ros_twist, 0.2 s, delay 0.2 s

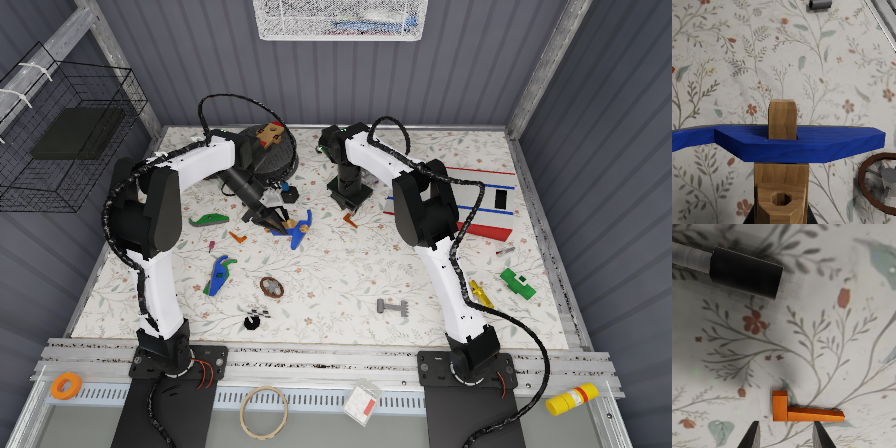R 393 -56 34, -1 -1 -100, -62 -78 2, 30. L 289 96 98, -32 -60 -73, -93 35 12, 22. Camera -189 -47 818, 56 3 -83, 3 -100 -1

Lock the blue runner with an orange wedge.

right_twist: {linear: {x: -0.001, y: 0.001, z: -0.025}, angular: {x: 0.00, y: 0.00, z: 0.00}}
right_gripper: {position: 0.029}
left_twist: {linear: {x: 0.000, y: 0.000, z: 0.000}, angular: {x: 0.00, y: 0.00, z: 0.00}}
left_gripper: {position: 0.000}
